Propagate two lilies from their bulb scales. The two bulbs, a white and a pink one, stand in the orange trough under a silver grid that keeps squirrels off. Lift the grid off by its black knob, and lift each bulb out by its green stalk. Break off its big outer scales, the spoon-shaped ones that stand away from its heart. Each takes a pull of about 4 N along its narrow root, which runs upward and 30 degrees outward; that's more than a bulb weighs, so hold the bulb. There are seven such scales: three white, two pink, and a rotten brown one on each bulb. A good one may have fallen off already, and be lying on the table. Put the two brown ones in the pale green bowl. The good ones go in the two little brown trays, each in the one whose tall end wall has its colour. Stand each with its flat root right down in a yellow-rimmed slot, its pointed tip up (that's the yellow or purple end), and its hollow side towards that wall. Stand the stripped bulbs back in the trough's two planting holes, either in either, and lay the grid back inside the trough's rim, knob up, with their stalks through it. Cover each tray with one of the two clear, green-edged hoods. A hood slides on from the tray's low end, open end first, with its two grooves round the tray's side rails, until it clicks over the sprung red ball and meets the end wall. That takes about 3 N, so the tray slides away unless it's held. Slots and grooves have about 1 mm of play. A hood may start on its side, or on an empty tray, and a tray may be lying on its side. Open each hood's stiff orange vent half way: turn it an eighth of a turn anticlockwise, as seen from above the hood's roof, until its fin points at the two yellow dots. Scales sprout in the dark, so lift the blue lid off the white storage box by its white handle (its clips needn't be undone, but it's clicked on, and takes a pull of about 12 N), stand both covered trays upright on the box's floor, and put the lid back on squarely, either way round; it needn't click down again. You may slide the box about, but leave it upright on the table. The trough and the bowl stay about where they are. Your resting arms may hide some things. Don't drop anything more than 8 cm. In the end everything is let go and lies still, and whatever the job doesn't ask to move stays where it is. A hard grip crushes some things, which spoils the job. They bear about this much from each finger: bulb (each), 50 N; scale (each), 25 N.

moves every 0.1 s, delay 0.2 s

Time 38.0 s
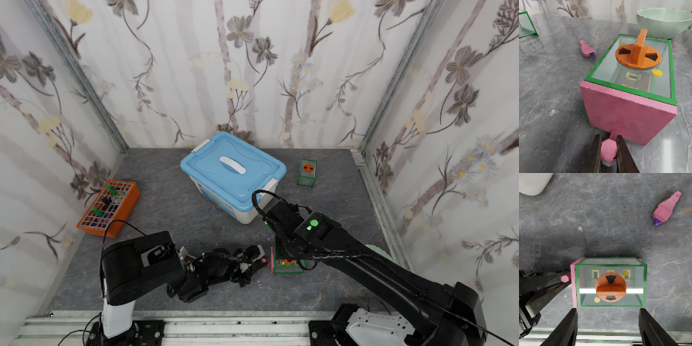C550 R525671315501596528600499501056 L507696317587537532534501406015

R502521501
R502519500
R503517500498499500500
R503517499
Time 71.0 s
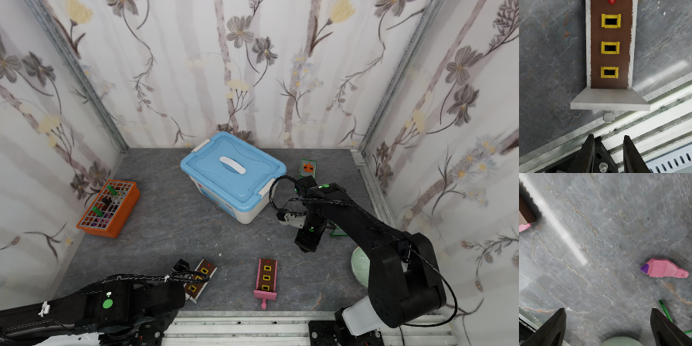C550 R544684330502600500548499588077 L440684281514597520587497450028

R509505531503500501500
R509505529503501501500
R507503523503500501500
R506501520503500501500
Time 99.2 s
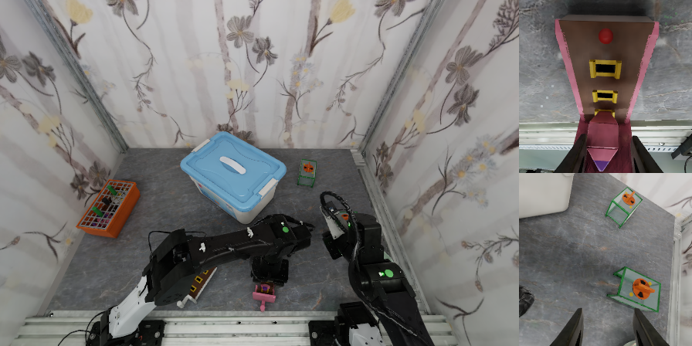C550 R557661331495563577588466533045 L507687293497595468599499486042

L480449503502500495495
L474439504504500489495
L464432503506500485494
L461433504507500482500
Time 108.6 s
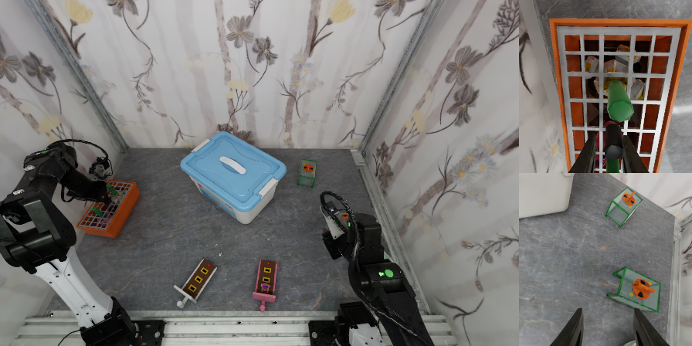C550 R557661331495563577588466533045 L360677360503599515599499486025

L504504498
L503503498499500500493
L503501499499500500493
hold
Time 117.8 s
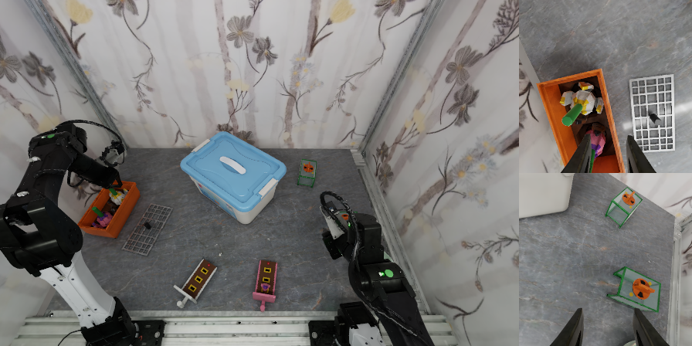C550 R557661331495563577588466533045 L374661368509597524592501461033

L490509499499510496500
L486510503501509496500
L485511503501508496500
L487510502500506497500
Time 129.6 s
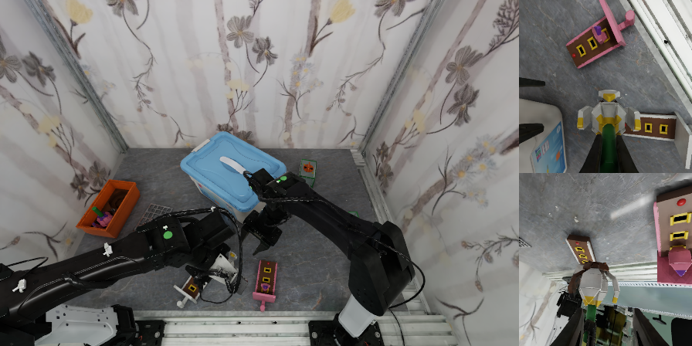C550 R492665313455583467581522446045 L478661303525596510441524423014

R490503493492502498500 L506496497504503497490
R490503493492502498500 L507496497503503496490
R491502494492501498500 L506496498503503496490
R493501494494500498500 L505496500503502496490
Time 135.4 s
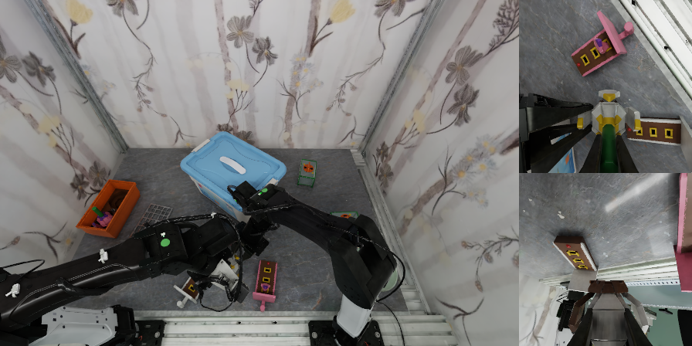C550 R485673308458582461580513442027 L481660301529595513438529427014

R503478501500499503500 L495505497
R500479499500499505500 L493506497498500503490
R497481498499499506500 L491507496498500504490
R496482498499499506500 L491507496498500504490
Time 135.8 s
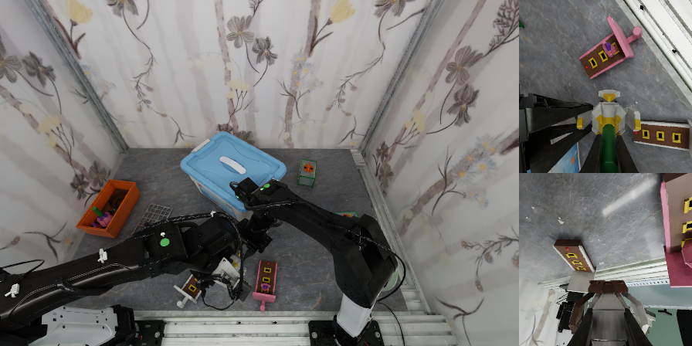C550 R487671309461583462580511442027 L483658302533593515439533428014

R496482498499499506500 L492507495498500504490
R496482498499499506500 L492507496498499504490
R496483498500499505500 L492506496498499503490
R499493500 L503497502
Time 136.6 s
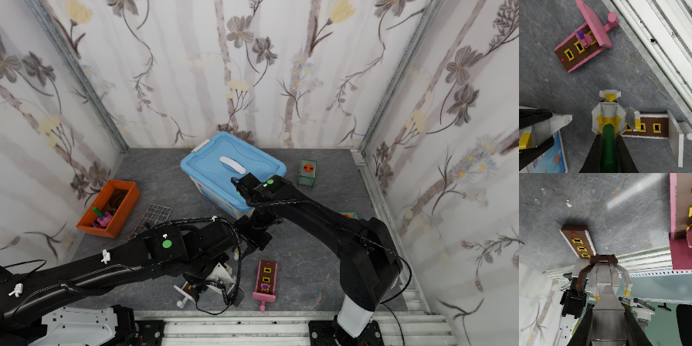C550 R486665308456581461580515442027 L477663299523597510436523426014

R500506501 L509492504502500495490
R501506501 L506493503501500497490
R501505502 L503496501
R501505501 L501498499
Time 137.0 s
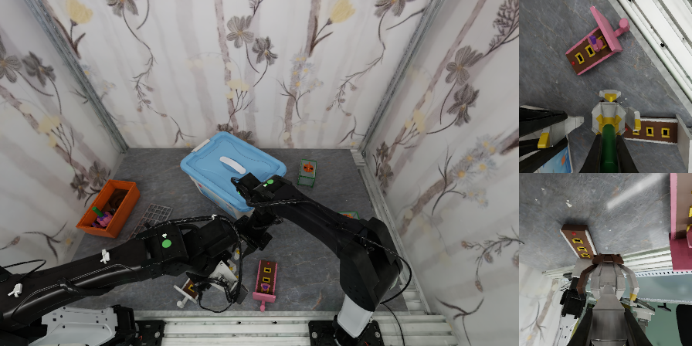C550 R486665309456581461580516442027 L480661301528595512438528427014

R501505500
R501505500 L499501499
R501504500 L499501499
R501503499 L499501499
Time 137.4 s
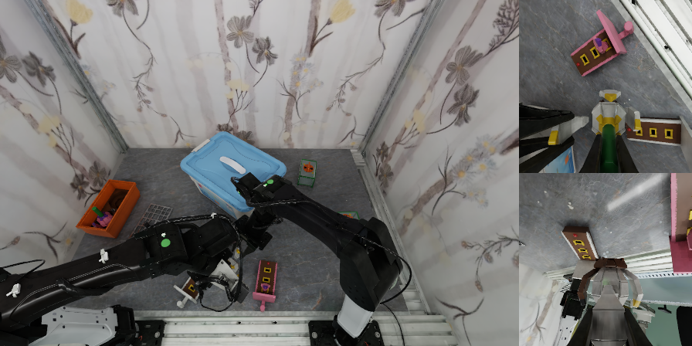C550 R486665309456581462580516443027 L481660301529595513438529427014

R500502499 L499501499
L499501499
hold
hold
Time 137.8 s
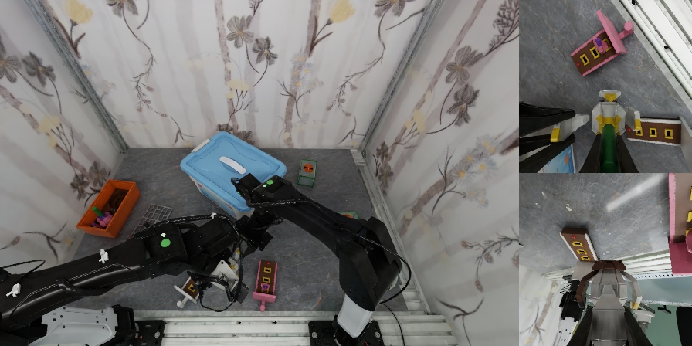C550 R487666309457581461580515442027 L481660301529595513438529427014

hold
hold
hold
hold
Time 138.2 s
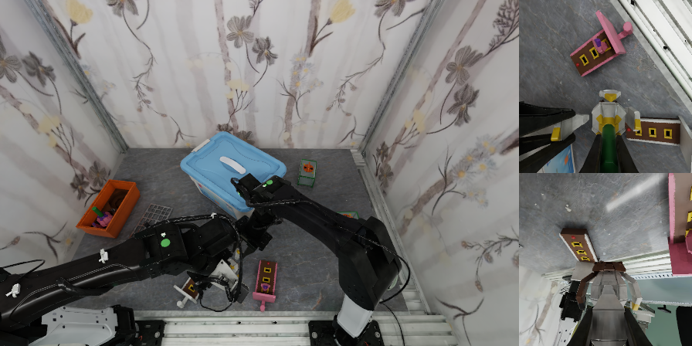C550 R486666309457581461580515442027 L480660301529595512438528427014

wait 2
L490493497500500500490
L481485495501499499490
L473473496501497498490
L469463499502495497490
L470462501502494497490
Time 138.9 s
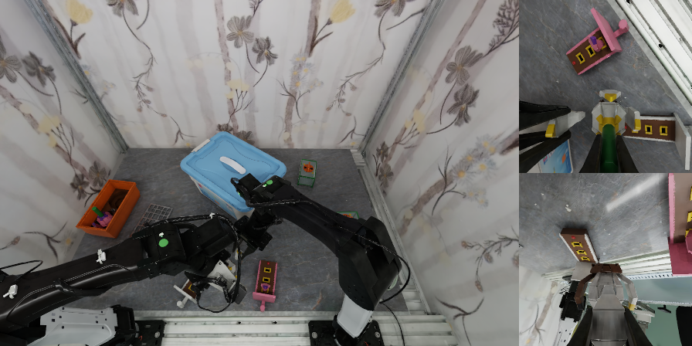C550 R486666309457581461580515442027 L478659300528595512438527426014

L477464508502493497490
L481466514502492498490
L485466520502491498490
L490467524503491498490
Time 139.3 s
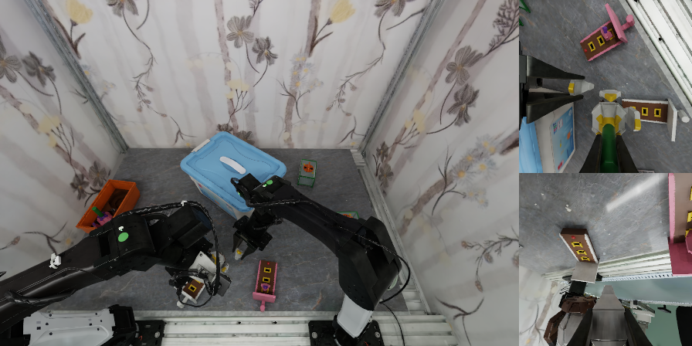C550 R486666309457581461580515442027 L471646302532593517445532423014

L494472527502491499490
L496475529502491499490
R504496493500499498500 L495475532502490499490
R509492486501499496500 L494474532503490498490
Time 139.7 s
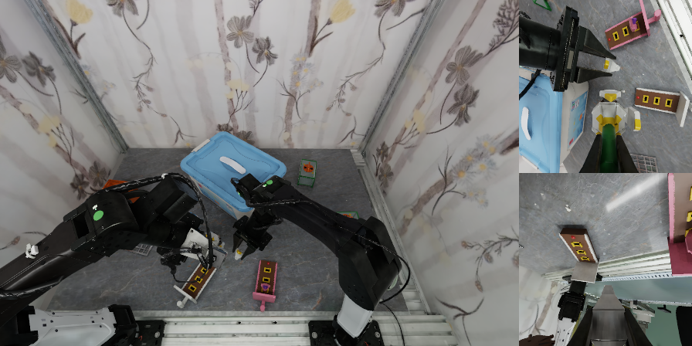C550 R487666309457581461580515442027 L468634311534591524456537418014

R512488481503498494500 L493474533503490498490
R510486476505497491500 L491475533504490498490
R507485473508497489500 L489476533504490498490
R505487473509498487500 L487477533504490498490
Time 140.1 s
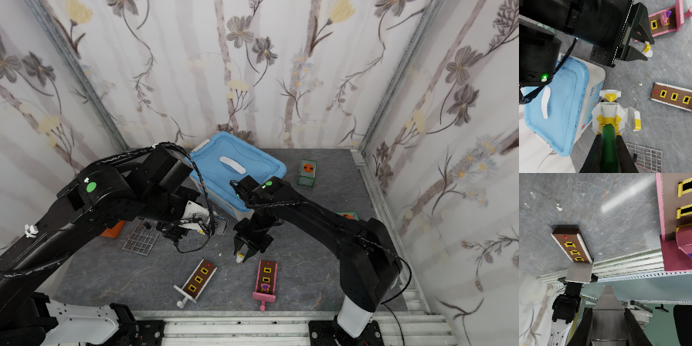C550 R488666306461583460582511444027 L467624322533589531468541415014

R491494480510499488500 L485477533504490498490
R478499489512500489500 L483478534504489498490
R467504495513501491500 L482479533504489498490
R461512500511502491500 L481481531504490498490
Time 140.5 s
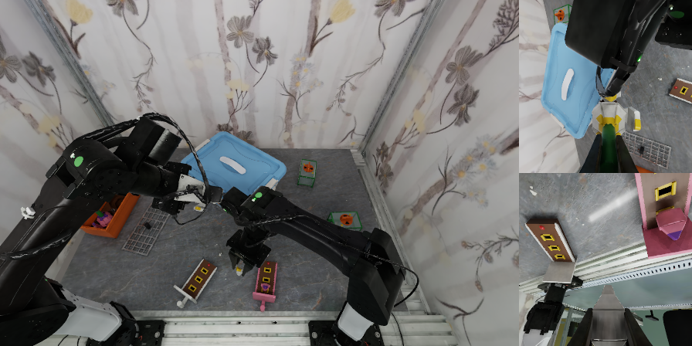C550 R487664296474590464586504449027 L462616334532586539480546414014

R460517503510503493500 L480482529504490499490
R458516506510504495500 L479483528504491499490
R470508507509504498500 L486489519503494500490
R468508507508503499500 L488494515502495500490
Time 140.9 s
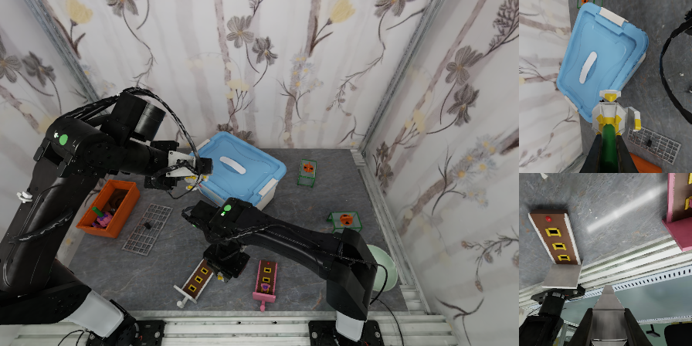C550 R475668293483594471588501452027 L456608344530583547493551414014

R466510507508503499500 L489496513502496500490
R458515506508502499500 L487493516503495500490
R469513503506501499500 L489494514503496500490
R470515502506501499500 L491494512503496500490
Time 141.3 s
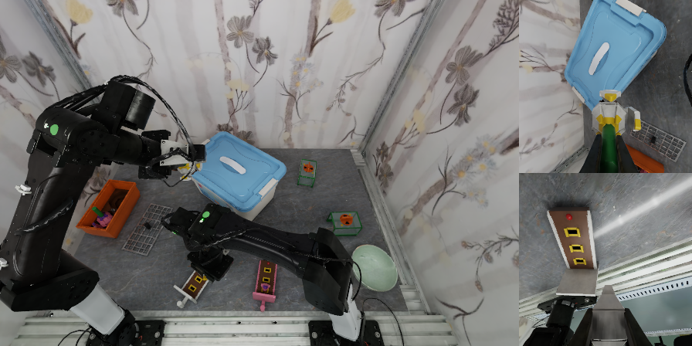C550 R465672294485596477587502451027 L451605349527582550499552415014

R471513502506502500500 L492496510502497500490
R467514502506502500500 L492496512502497500490
R477512500505501500500 L493497510502497500490
R484513502504501499500 L497500507
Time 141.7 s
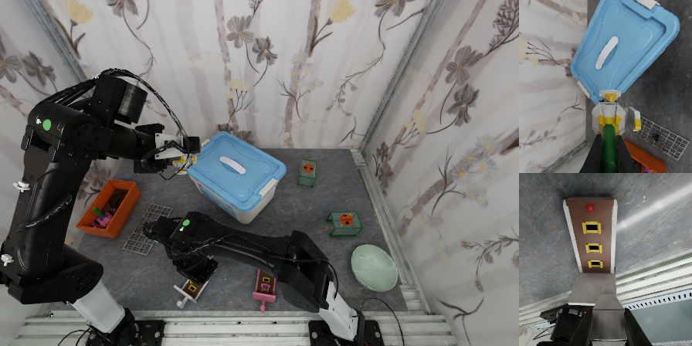C550 R456677294487597480587502451027 L448603351526581553503554416014

R491513504503502498500 L499501504
R490513504503501498500 L500500504
R492513503502501498500 L500500504
R493512502 L500500504
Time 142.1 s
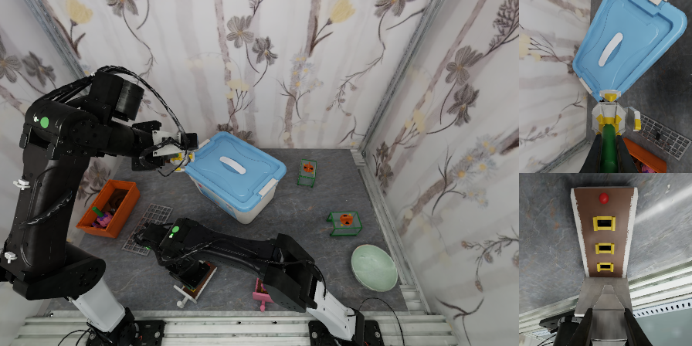C550 R451682293489598482587501451027 L447603353525581554504554416014

R495509502502501499500 L500500504
R495508502502500499500 L500500504
R494509502 L500500504
R494510502502500499500 L500498504
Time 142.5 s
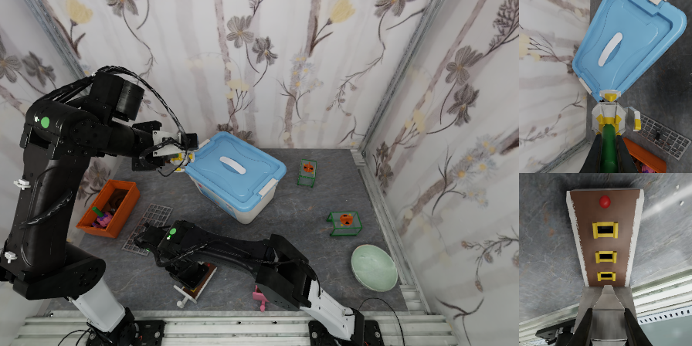C550 R451686293491598481587498450027 L447603353525581553504554416014

R495509502 L499498503
R495506502 L499497502
R495502502 L499498501
R495502501 L499498500
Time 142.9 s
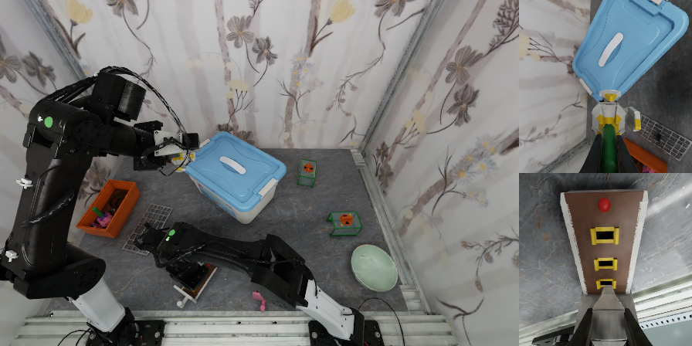C550 R451689293493598480587496450027 L447603353525581554504554416014

R496502501
R496502501
R496502501
R497502501
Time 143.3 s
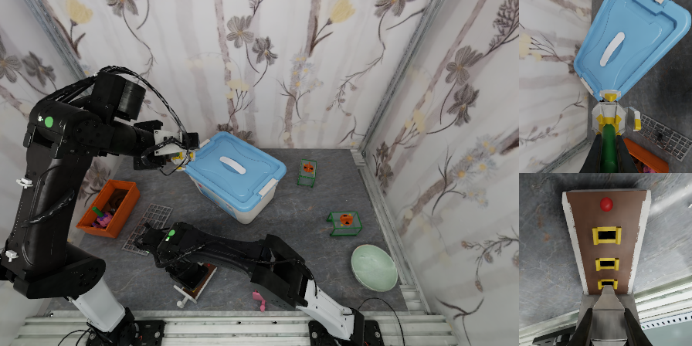C550 R450689293493598481587497450027 L447603354525580554504555417014

R498501501
R498500502
R499500501
hold
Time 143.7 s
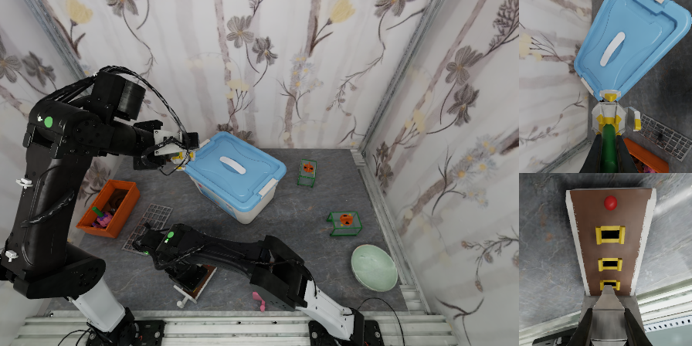C550 R450689293493598482587498450027 L447603354525580554504555417014

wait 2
R502500499500500499500
R503500497
R503502497499500498500
R503504497
R503506498499500497500
R503507498499499497500
R503506498499499497500
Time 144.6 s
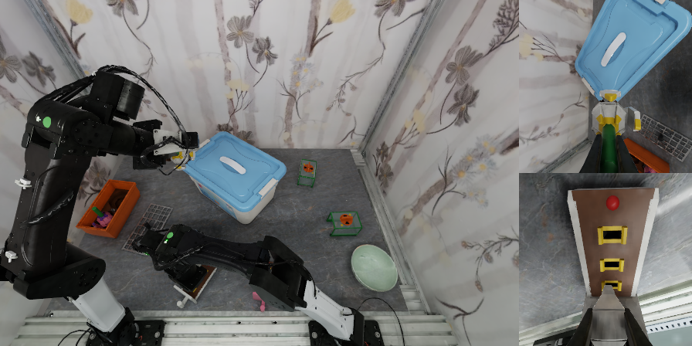C550 R449690293493598483587498450027 L447603354525580555504556417014

R503505498
R502504497
R501504495
R500504494
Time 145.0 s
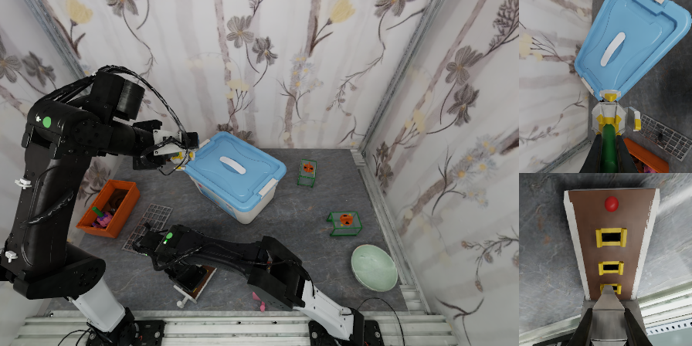C550 R449691293494598483587496450027 L447603354525580555504555417014

R500504492499498499500
R500504492
R500502493499498499500
R500503494
R501503495
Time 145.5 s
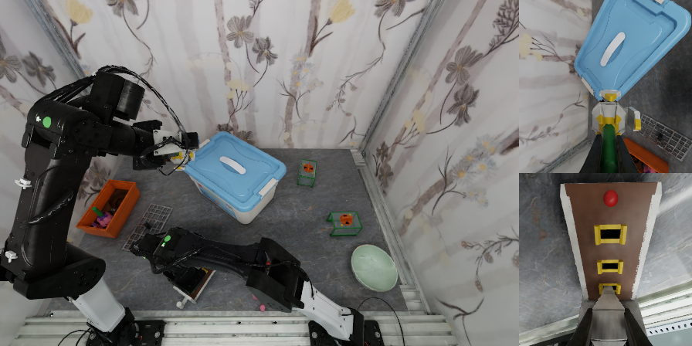C550 R449691292495598483587496451027 L447603354525580554504555417014

R500493498497499503500
R499482502495499508500
R500487502493499507500
R501492501493499506500
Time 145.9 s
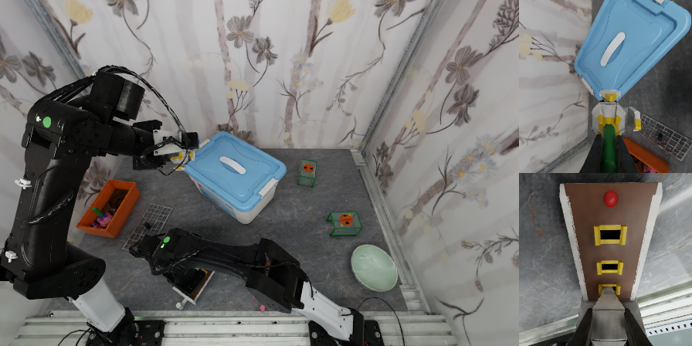C550 R449691291495598482587496451027 L447603354525580554504555417014

R502494501493499505500
R502496501494499504500
R502498500495498503500
R502500501495498503500
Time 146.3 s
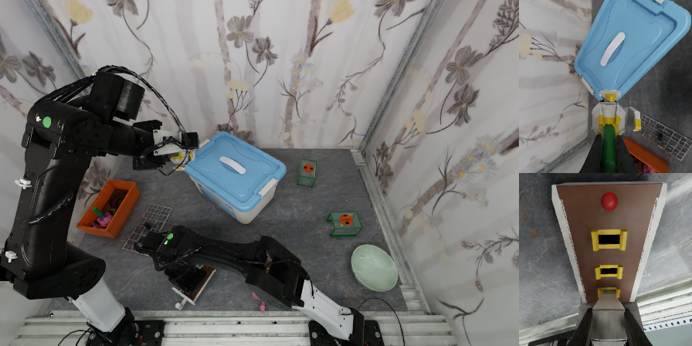C550 R449692291493597477587495451027 L447603354525580554504555417014

R503503501495498502500
R503505501495499502500
R503505501496499501500
R503504501497499501500
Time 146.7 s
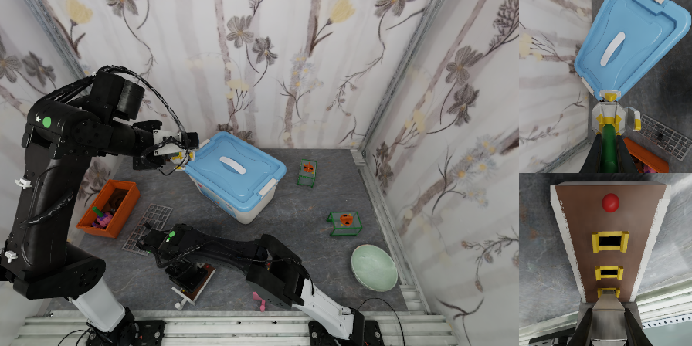C550 R449692292491596474587495451027 L447603354525580554504555417014

R503503500
R503503500
R503503500
R503503500
R503502501
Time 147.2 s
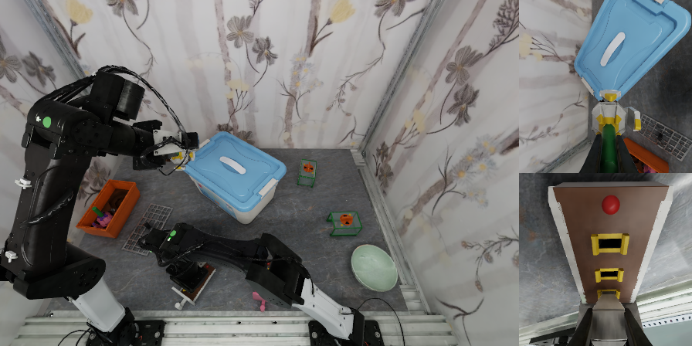C550 R449693292491596473587495451027 L447603354525580554504555417014

R503502500
R503501499
R502501499
R502501499
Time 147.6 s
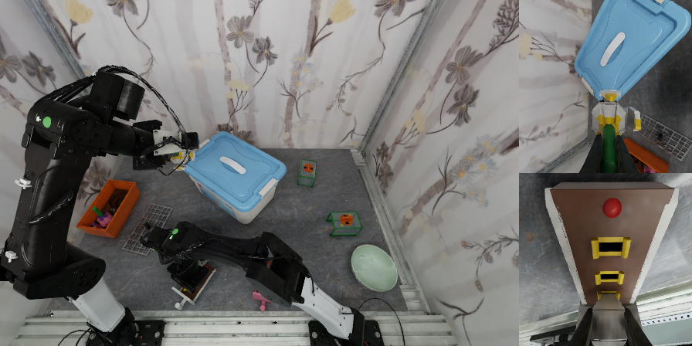C550 R449693292490595470588494452027 L447603354525580554504555417014

R503501500
R503501501
R503501501
R502501501
R502501500
